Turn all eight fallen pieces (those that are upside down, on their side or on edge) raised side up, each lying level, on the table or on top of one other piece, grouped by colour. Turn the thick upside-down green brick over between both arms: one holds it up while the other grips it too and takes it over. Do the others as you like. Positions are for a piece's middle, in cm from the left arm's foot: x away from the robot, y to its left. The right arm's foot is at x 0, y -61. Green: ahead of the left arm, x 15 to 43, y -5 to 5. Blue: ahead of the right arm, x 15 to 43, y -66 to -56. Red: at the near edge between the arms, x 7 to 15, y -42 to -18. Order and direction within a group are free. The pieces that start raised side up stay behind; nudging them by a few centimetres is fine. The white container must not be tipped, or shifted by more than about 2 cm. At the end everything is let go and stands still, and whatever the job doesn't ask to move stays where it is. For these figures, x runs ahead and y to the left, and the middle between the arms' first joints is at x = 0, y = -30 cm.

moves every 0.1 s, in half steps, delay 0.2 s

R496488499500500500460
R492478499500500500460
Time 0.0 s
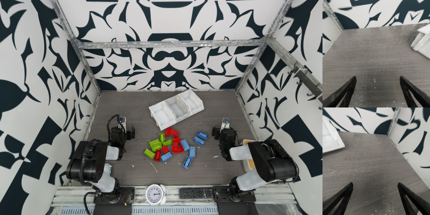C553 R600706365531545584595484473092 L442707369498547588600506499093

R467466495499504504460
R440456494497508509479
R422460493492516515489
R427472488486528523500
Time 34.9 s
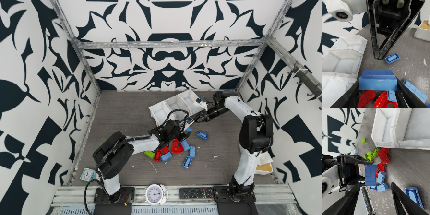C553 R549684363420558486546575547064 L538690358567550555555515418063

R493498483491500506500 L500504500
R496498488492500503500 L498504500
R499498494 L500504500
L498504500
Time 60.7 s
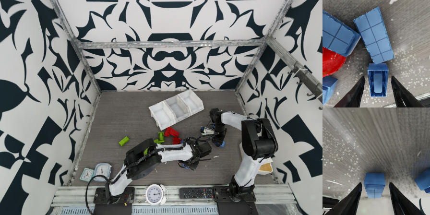C553 R593719347523596486550501587056 L537720315505599511585501448057

R490464504503500504500 L500498502500500498471
R487450504503500508500 L500498502500500500477
R480442499509498515500 L498500502500500500488
R473434498514496522500 L498500500500500500492
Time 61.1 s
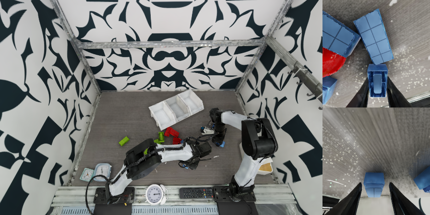C553 R593718347523596485550501587056 L538720315505599511585501448032

R469434495519492529536 L498490500500500500492
R466442489518490536536 L498480498500500500492
R460454480517488540519 L498468498497496494490
R461458482519488543500 L500456498496492487490
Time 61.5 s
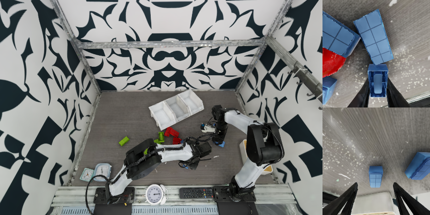C553 R589710347514599493549499587082 L538720315505599511585501448031

R455460487522486545500 L500446500491486473490
R452458492524486547500 L502436500489480461490
R448458494526486548500 L511432504488478451490
R448458494526486548500 L523432506487478445490
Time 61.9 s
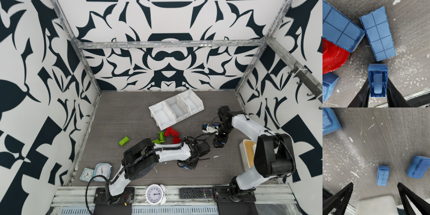C553 R585705343496600500545502589092 L536718314508599509587497452031

R446458495528486548500 L530436507484480442490
R445456497529486550500 L532438507484480440490
R444456495529486550500 L532434509486482438490
R442454495531486550500 L536430510485484436490
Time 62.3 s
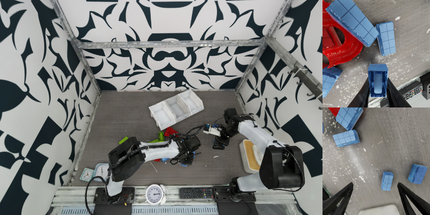C553 R580701340476597508541502591092 L534712316526596506591477464031

R442452495531484550500 L539426514487486431490
R442450495533484549500 L541422517489488431490
R443450497533486551500 L539422518488492429490
R442450495533486551500 L541416517490496429490
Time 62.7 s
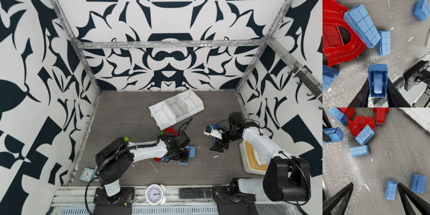C553 R574698337456588516536501593092 L533709318547588504586455478031

R442448495533486551500 L541412517492498426490
R445444497533486551500 L541408517494500426490
R444442495535486553500 L539404518497504423490
R444442495535486553500 L538400520499508421490
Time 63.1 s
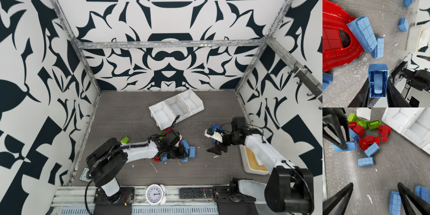C553 R567694334438576522533499595092 L533706320567574502574434489031

R446440493535486553500 L536396520503512420490
R446438495535486553500 L536392520507514420490
R448436494533488553500 L533396517509520421490
R450436494533488551500 L527406514510524425490
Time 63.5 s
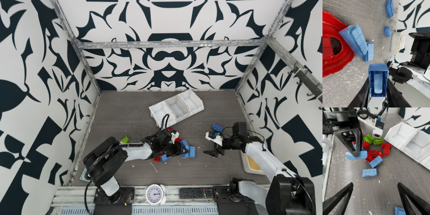C553 R561691332423559526529495596092 L535701324585553502553415496031

R461440498527490540500 L521418505513522441490
R463440498524488533500 L516416499517524446490
R467442499523490529500 L512416496520524450490
R468450493518490525500 L508426499520524452490
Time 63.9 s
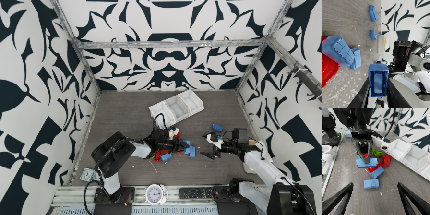C553 R556688330414541530529491595092 L537696328595530499530405496031

R474456492516492522500 L504438497518520461490
R477456496515492518500 L505438495519518466490
R479458493514492514500 L505434495519518470490
R476460492514492512500 L504438497520516472490
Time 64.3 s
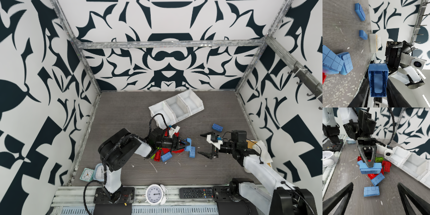C553 R552685330410532530528489595092 L538692330599515495515401494031

R478462489512494512500 L505444503520516474490
R483468493512494510500 L505446503518514477490
R489472496510496509500 L506450499519512481490
R492476501511498506500 L506454497517510483490
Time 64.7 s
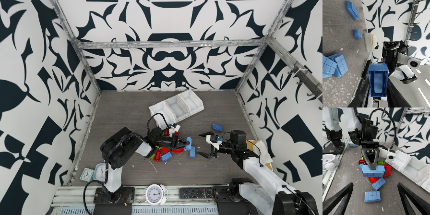C553 R550683328408528529526488596092 L538689330599509491508401492031

R494478499511498504500 L505458495518510485490
R494480499511496504500 L506460497516508485490
R496478501511498504500 L506462497516508487490
R496482501509498503500 L504466499514506489490
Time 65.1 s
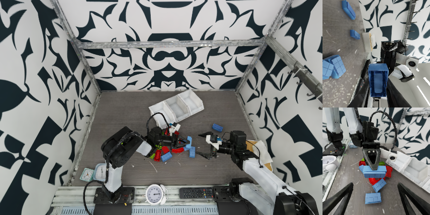C553 R549682328408527529526488596092 L538687330599506490505401491031

R496488499507498503500 L502478498511504492490
R497494496 L500486498507502495490
L500492500506500497490
hold
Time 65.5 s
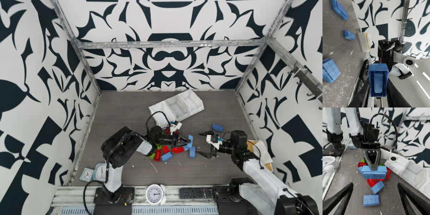C553 R548680329408525530526485595092 L539683330599502487500401486031

hold
hold
hold
R490504502
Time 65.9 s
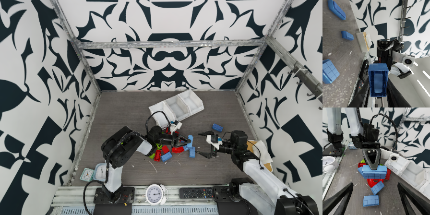C553 R548679328407524529526484595092 L539683330599502487499401484031

R480506503
R467510508
R461512519
R464512528500508498500
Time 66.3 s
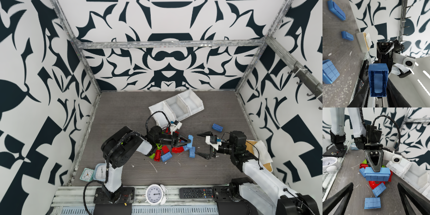C553 R546679327406523526523484596092 L539683330599502487499401484031

R469508534502512498500
R479502534504512497500
R482498527506510499500 L503498493
R489496518506506499500 L506498487
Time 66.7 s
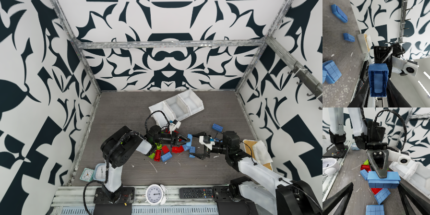C553 R540682328406525525522487597092 L538683332599502489500401484031

R492496512506504499500 L507496483500508500490
R493494507506502501486 L507496479502510498490
R493494507506502501486 L507496479502510498490
R492494503504500501492 L505494481502508498490
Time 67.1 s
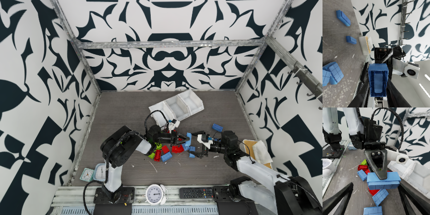C553 R539683330407525528526487596089 L538683334600502492501401484031

R489494498 L505494483502508498490
R489494498 L505496483502508498490
R489494498 L505496483502508498490
R489494498504496499475 L505496483502508498490
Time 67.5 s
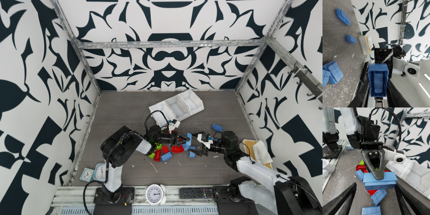C553 R539683331408525530528486595079 L538683333600502491501401485031

R491494497504496499475 L505494483502508498490
R488496492502492502487 L504494487502506498490
R486496488502490502495 L504494489
R486496488502490502495 L504494489
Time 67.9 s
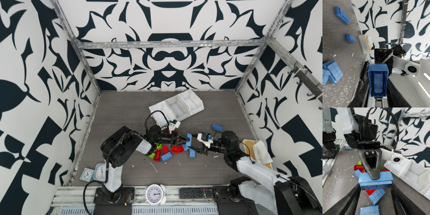C553 R540683332409525533530485594060 L538684333599503490501401485031

R486494488502490502494 L504494489
R486494488502490502504 L504494489
R486496488502490502500 L504494489
R486496488502490502500 L504494489502504498527
R486496488502490502500 L504494489502504498527
R488496492502492502500 L503494493502502498518
R501494504 L491498518
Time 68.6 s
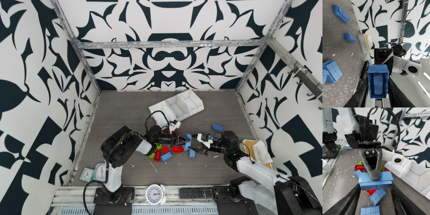C553 R539683331408525531528486595060 L539683330599502487500401484047

R504494510 L488500526500490500500
R504494510 L491500522498492500500
R513494506 L488502516498494500500
R525494502 L483502509
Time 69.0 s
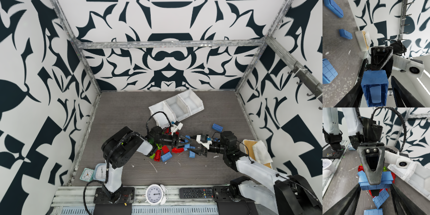C553 R538683330407524527525486596060 L539683329599501485499401483056

R538500498501506496500 L475504508499494504500
R545506490498506490500 L470508503497494509500
R548520484492512479500 L465514496493490521500
R550530482485516470500 L464526492491484532500
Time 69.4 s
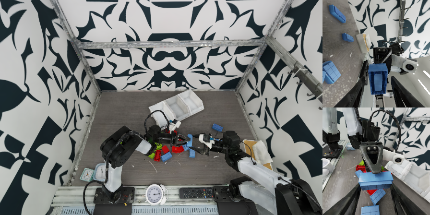C553 R541681331408524531527483595060 L537681332599501488499402482056

R550532484483520460500 L464540494487478543486
R555538491480526455500 L465556498486472551486
R561546490477526449500 L465574500481468558492
R565554489477526445500 L461586498478466562500
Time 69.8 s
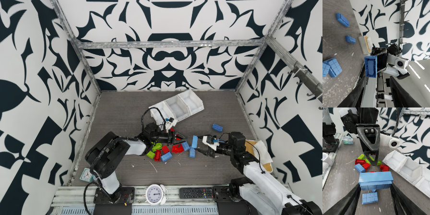C553 R548681329413534537532480593060 L533676332599509495508402480047

R567552487476524441500 L461588494478468564500
R568548485478520441500 L460584492480468564500
R570546482478516439500 L461574496484468563500
R570544482478514439500 L461566498486468561500
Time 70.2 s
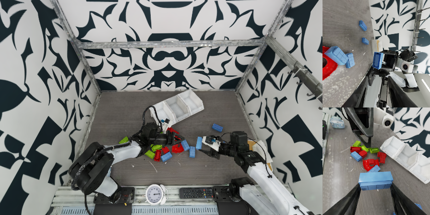C553 R555685329428555543537478590060 L528681332595531509532406489043

R570546480476510439500 L459562499488466561500
R569544478476506439500 L455562497488466561500
R571540476476502439500 L453562496488466563500
R571536476478500439500 L449558496486464561500
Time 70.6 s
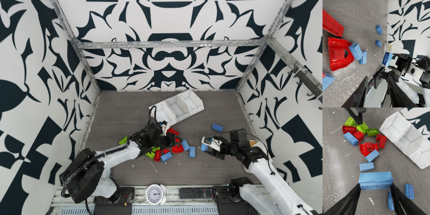C553 R564690328448575541536476590060 L525686331582553520555416498043

R571534476476496439500 L447556497486462561500
R571532476476494439500 L444558495486462561500
R571530476474492439500 L444562493486462561500
R571528476474488441500 L442570491484462563500
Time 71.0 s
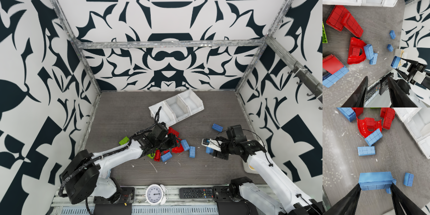C553 R571695327469589533529476593060 L521688331564571529572431509043

R573526474472486442500 L438572490485462565500
R573522474472484444500 L436568490485462565500
R570522472470482444500 L436562490487460565500
R570522472471482446500 L433560489487462565500
